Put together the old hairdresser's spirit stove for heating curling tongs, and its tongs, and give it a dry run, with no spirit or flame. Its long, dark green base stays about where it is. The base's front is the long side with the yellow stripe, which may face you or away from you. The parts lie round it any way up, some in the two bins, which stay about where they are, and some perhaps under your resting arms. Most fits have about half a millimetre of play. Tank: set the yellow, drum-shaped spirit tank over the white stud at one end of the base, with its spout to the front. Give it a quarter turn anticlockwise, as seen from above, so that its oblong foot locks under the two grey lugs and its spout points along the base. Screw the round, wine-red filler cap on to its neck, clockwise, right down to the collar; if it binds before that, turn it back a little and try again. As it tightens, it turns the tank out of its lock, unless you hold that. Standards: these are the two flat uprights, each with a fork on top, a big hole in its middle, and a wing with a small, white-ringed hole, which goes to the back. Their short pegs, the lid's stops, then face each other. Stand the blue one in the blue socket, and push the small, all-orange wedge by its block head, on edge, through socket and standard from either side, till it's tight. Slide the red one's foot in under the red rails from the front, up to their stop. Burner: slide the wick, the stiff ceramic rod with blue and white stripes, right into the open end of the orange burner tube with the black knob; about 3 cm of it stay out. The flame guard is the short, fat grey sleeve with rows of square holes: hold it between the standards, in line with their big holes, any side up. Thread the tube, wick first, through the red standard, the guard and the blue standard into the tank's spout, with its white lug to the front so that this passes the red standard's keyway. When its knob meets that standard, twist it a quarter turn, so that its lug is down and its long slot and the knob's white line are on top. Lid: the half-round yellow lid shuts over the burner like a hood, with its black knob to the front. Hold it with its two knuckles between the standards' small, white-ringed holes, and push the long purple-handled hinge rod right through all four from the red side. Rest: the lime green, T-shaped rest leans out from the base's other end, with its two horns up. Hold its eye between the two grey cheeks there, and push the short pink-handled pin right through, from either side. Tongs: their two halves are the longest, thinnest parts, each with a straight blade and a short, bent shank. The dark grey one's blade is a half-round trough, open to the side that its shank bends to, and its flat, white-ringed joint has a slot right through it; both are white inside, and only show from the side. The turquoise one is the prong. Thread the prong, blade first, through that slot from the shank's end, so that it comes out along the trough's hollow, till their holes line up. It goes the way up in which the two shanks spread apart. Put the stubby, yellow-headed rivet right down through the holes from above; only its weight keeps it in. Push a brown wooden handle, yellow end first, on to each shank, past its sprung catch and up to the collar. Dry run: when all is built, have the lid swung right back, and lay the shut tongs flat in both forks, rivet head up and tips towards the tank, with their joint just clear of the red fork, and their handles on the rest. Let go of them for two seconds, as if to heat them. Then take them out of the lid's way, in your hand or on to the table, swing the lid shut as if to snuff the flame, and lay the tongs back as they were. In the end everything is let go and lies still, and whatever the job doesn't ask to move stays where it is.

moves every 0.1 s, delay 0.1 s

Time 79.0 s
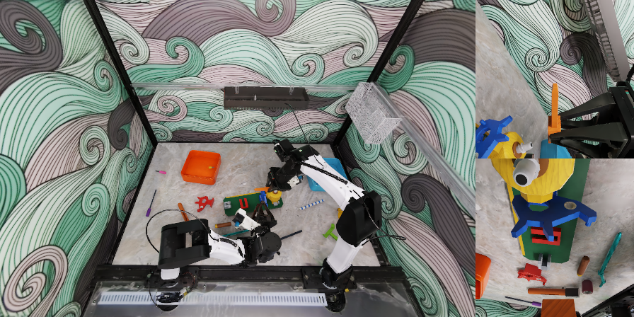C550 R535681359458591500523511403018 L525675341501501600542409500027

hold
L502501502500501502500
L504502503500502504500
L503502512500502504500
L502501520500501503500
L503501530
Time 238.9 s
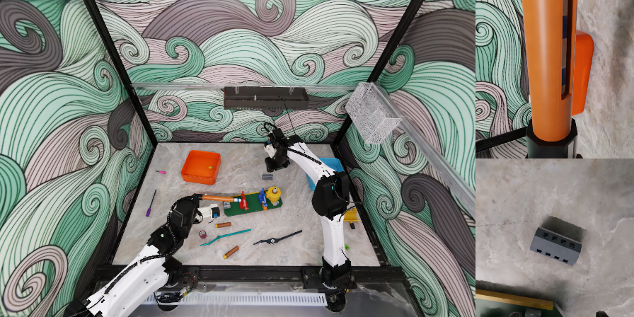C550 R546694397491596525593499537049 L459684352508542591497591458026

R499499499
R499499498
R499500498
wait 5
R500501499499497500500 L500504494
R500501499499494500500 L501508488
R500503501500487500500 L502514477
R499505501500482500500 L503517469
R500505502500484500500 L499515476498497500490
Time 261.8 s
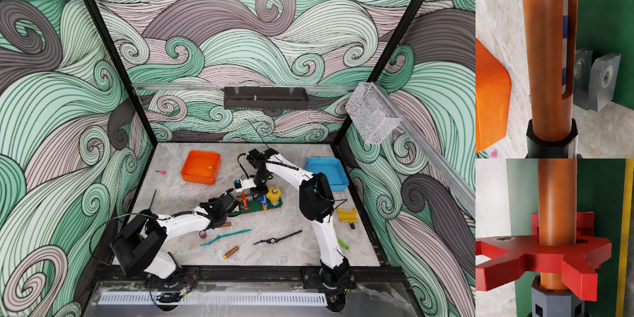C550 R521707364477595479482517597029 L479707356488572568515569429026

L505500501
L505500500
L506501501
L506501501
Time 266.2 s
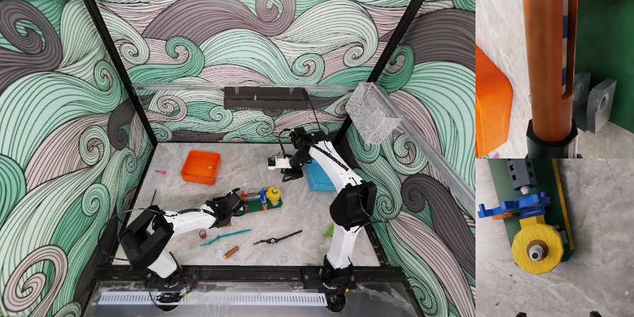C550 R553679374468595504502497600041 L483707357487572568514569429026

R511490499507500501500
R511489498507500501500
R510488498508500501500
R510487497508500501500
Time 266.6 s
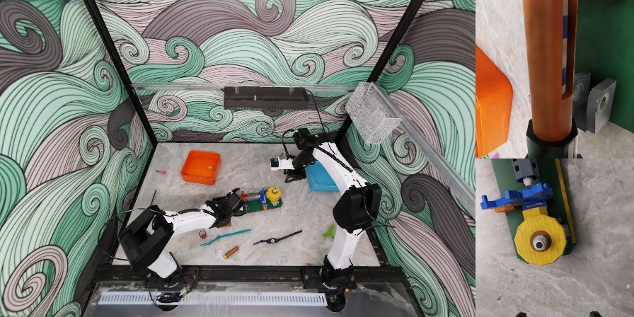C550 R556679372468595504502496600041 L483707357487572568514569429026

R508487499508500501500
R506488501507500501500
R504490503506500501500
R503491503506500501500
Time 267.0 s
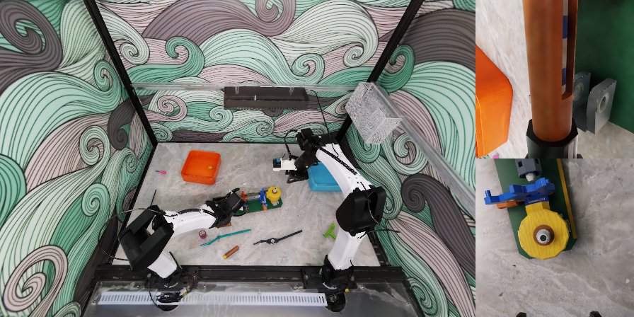C550 R557678371468595506503494600041 L483707357487572568514569429026

R503491502506500501500
R503491502506500501500
R503492502505500500500
R502494502504500500500
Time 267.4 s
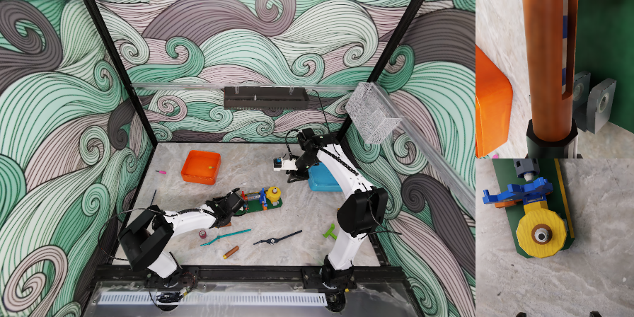C550 R557677372467594509503492600041 L483707357487572568514569429026

R501498502
hold
hold
hold
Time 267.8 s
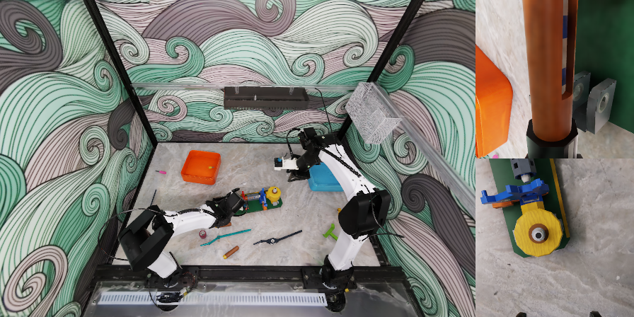C550 R558675372467594511503490599041 L483707357487572568514569429026

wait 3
L503501500
L506501500
L507500501
L508500501
L508500500
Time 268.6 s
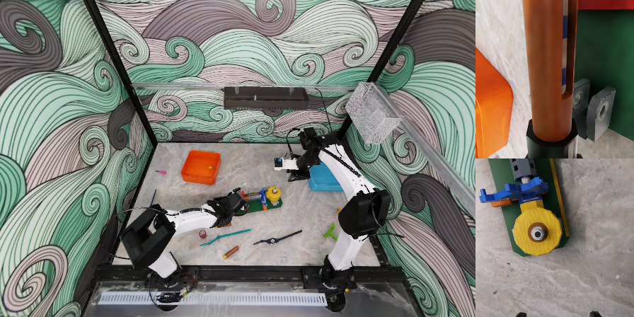C550 R558676372468594511503489599041 L485707358488572568515569429026

L506500499
L506500499
L506500499
L506500499
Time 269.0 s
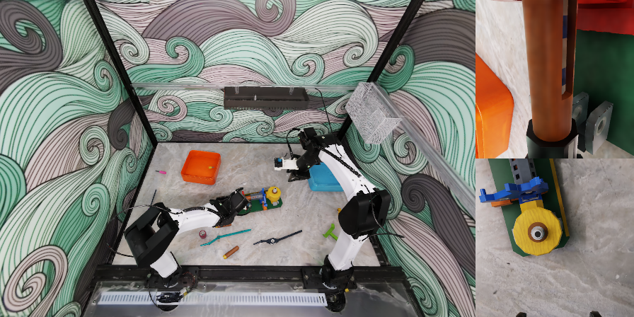C550 R558676372468594511503489599042 L487708358489572568515569429026

L505499499
L505499499
L504500499
L505499499
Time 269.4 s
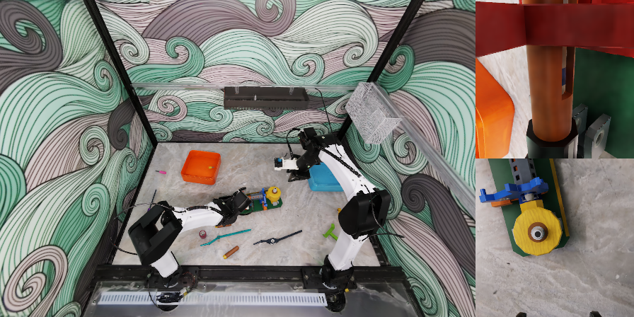C550 R558676372468594511503489599042 L490708359489572568515569429026

L505500499
L504500498
L504500499
L504500499
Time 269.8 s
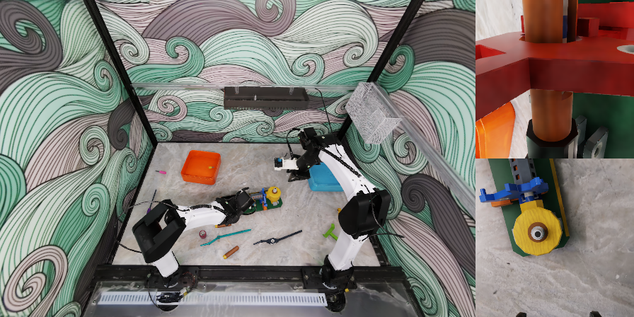C550 R558676372468594511503489599042 L492708359489572568515569429026

L504500499
L505500498
L505500498
L505500498
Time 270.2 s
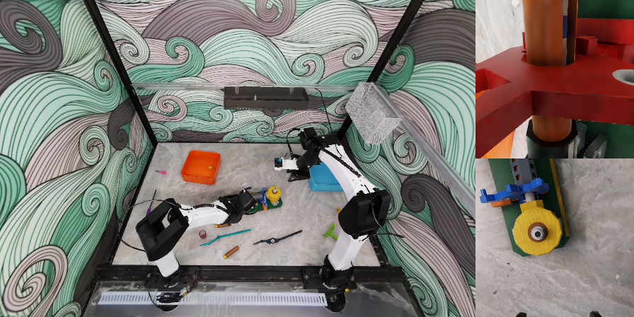C550 R558676372468594511503489599042 L494707360488572568514569429026

L506500499
L507501499
L506501499
L507501499
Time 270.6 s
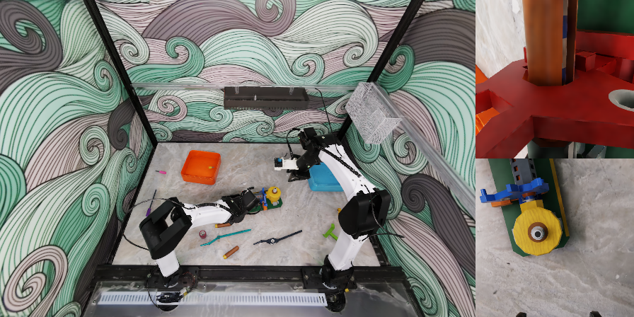C550 R558676372468594511503489599042 L496707360488572568513569429026

L508501499
L507501499
L507501499
L500500500500500500500
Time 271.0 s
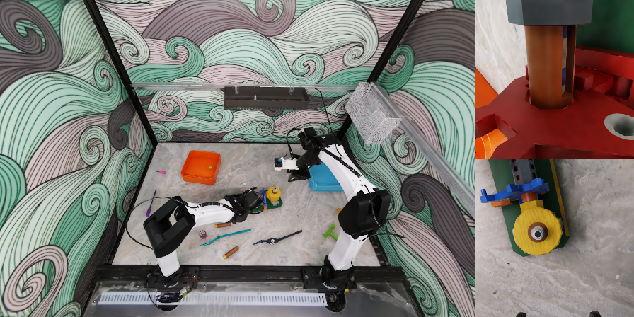C550 R558676372468594511503489599042 L499707360488572569513570429026

L500500500
hold
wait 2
L495501499
L491501498500499500500
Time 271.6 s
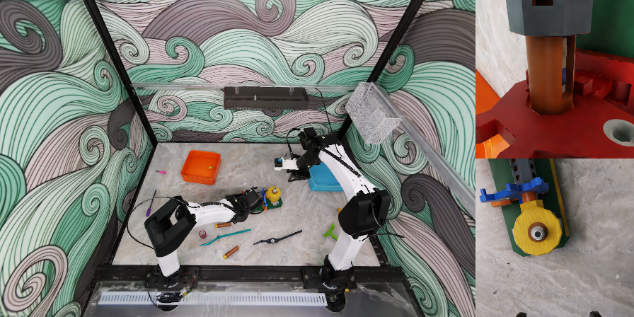C550 R558676372468594511503489599042 L499707361488572569513570429026

L488501496
L485501494499498499500
L485502494498498500500
L486502494497497500500
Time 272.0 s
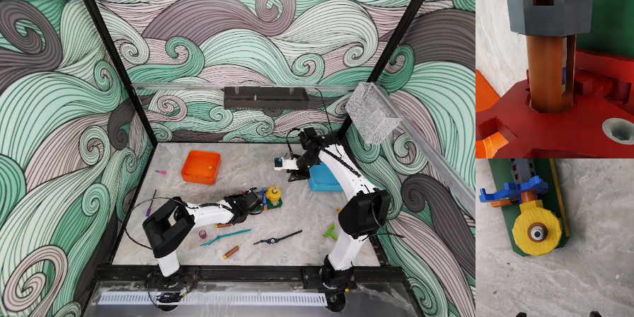C550 R558676372468594511503489599042 L499707360490571570513571430026

L486502495497497501500
L487502495497497501500
L489502495497497501500
L492501496498497502500
L495501497498497502500
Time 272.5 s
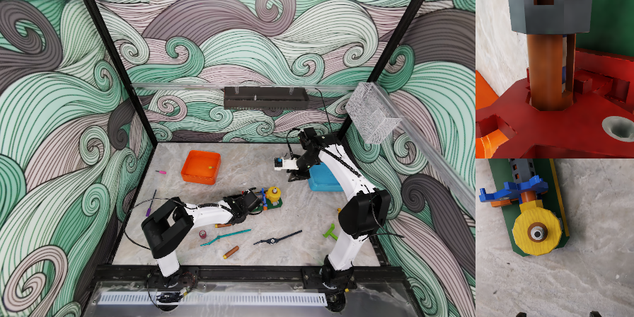C550 R558676372468594511503489599042 L499707360491571570514570430026

L495501497498497502500
L497501497498497502500
L500501498499498502500
hold
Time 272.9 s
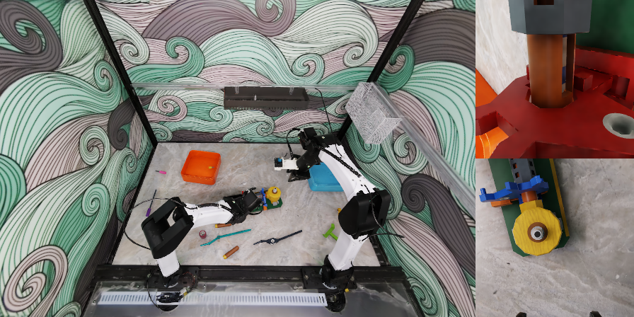C550 R558676372468594511503489599042 L498707360490572569514570430026

hold
hold
hold
hold
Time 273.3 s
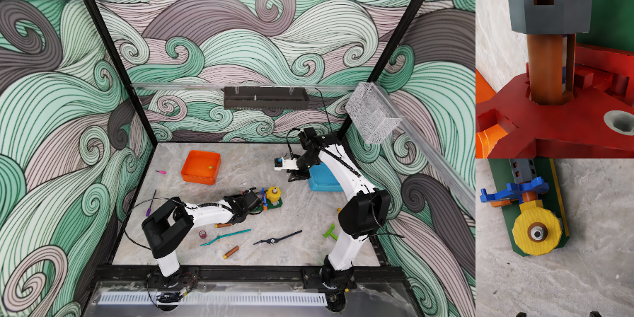C550 R558676372468594511503489599042 L498707360489572568515569429026

hold
hold
hold
L500501501
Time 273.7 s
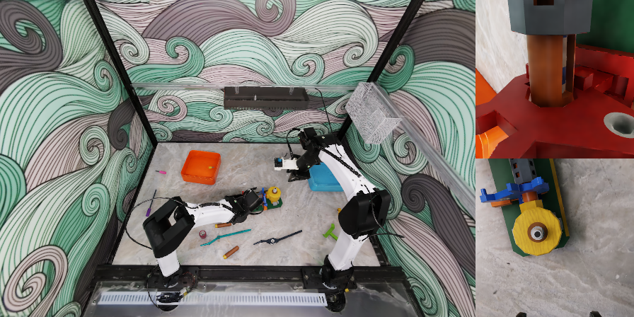C550 R558676372468594511503489599042 L499707360488572568515569429026

hold
L502500501
L504500501
L507500501
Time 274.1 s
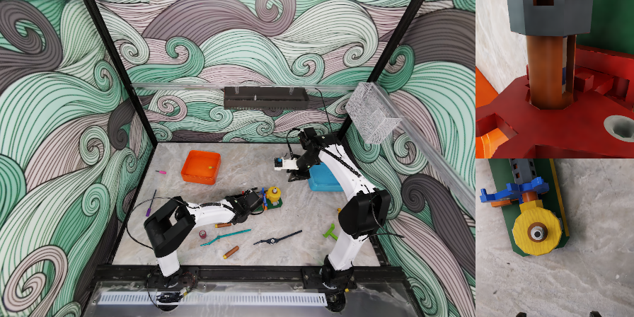C550 R558676372468594511503489599042 L499707360487572569514570430026

L508501501
L507500501
L507500501
L507500501
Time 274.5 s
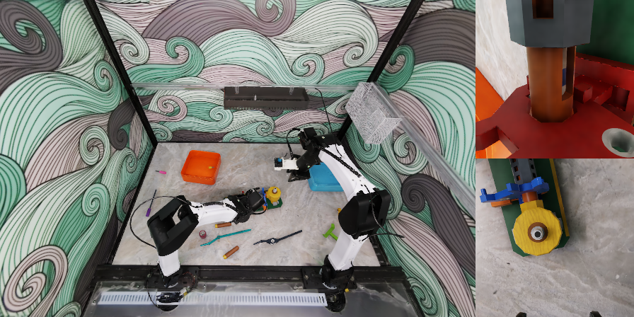C550 R558676372468594511503489599042 L500707361486571569514570430026

L506500501
L505500500
L504500500
L504500500
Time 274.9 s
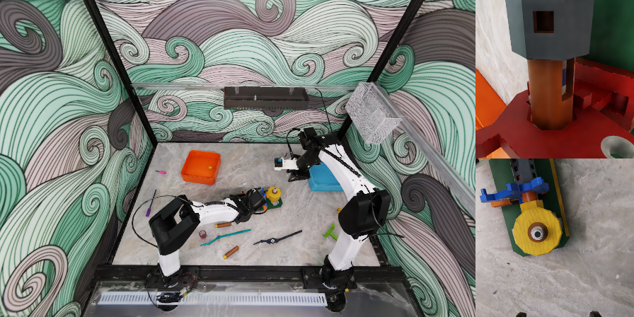C550 R558676372468594511503489599042 L501707361486571569514570430026

L504500500
L504500500
L503500500
L503500500
L503500500
L503500500
L503500500
L503500500
L503500500
L503500500
L502500500
L502500500
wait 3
L500500500495500499500
L498500501491500498500
L498500500485500497500
L498501498480500496500
L498501498477500496500
L498501498476500495500
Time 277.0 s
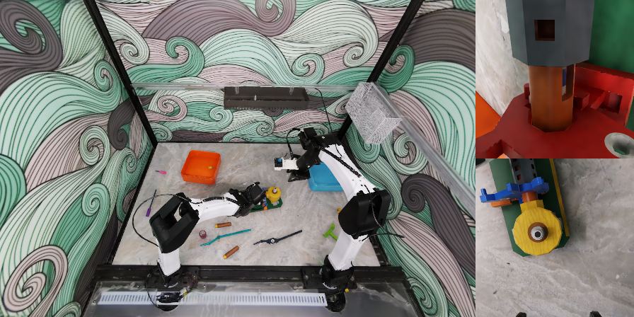C550 R558676372468594511503489599042 L502707361488581558515559421026

L498501498475501495500
L499501497475501495500
L499501497476500495500
L498501498476500495500
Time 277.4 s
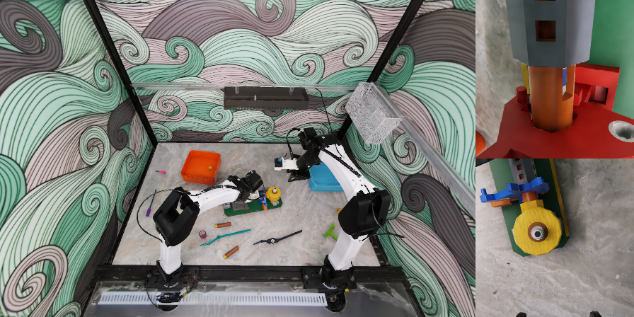C550 R558676372468594511503489599042 L502707361492593536518536409026

L498501498476501495500
L498501497476501495500
L498500497479501495504
L498500498482500496500
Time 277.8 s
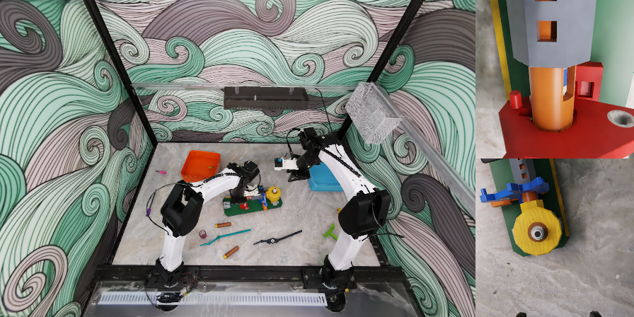C550 R558676372468594511503489599042 L502707361496599512519512403026

L498500498488500497500
L498500498493500498500
L498500498497500499500
L498500498
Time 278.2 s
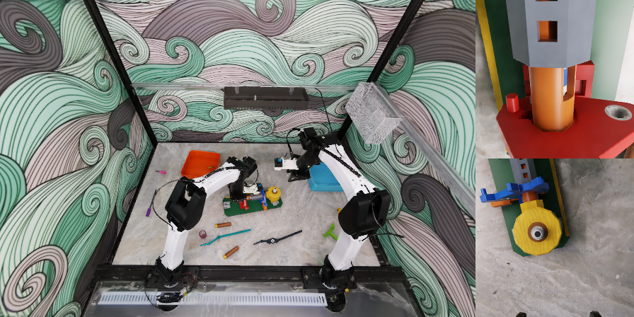C550 R558676372468594511503489599042 L502707360498600501519501402026

L498500498
L498500498
L498500498
L498500499
hold
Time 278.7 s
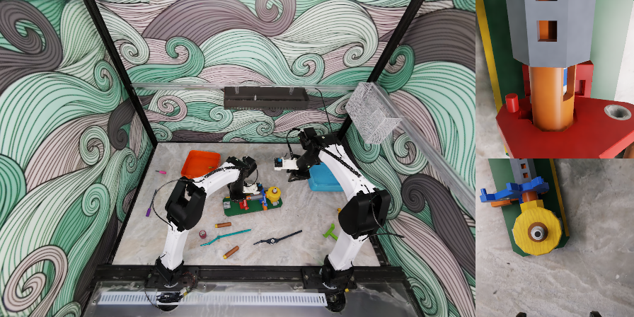C550 R558676372468594511503489599042 L502707360499600500519500402025

hold
hold
hold
hold
L499500499500500500538
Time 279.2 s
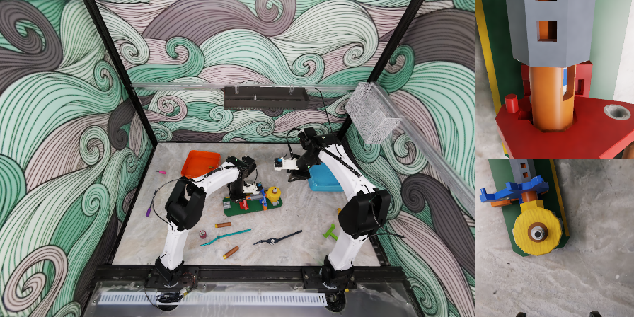C550 R558676372468594511503489599042 L502707360500600499519499402025

L499500499500500500538
L498500499500500501522
L496500499
L495500498
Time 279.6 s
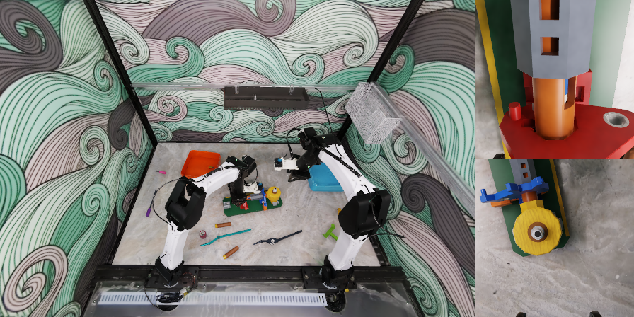C550 R558676372468594511503489599042 L503707361502600499519499402062

L495500498
L496500498503500503500
L496500497507500504500
L497500498513500505500
L499496500519500504500
L504488503524501502500
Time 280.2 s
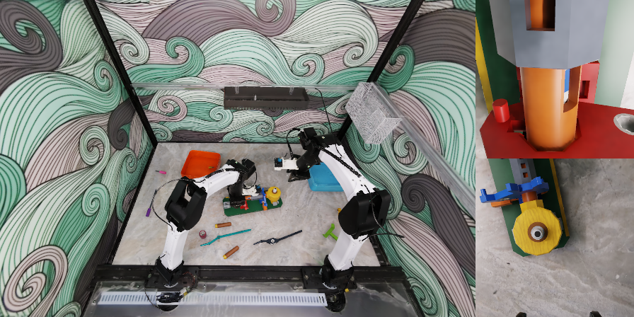C550 R558676372468594511503489599042 L500711359496600502520503402062

L506485507527501501500
L506485510527500501500
L505488512528499502500
L505488512528499502500
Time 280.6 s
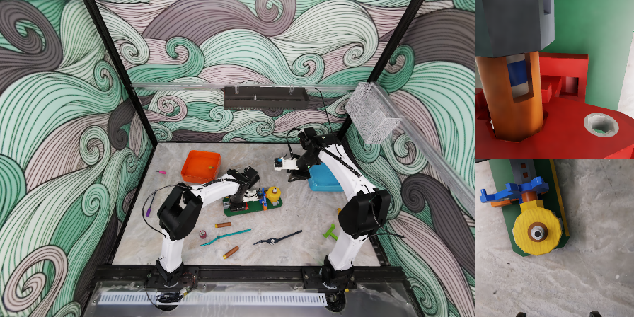C550 R558676372468594511503489599042 L500711357493598521517522404062

L505487512528498501500
L505485512529498500500
L505484513529498500500
L505483512529499500500
